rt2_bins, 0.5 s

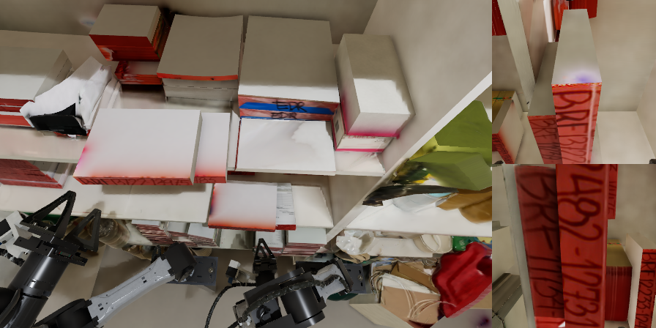R 77 -10 48, 98 14 -14, 15 -2 99, 58. L 48 333 440, 97 -24 -1, 1 0 100, 85. Camera -96 39 887, 48 1 -87, 5 -100 1

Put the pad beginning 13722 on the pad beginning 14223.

0 128 128 128 127 128 128 95 128 128 128 128 128 128 26
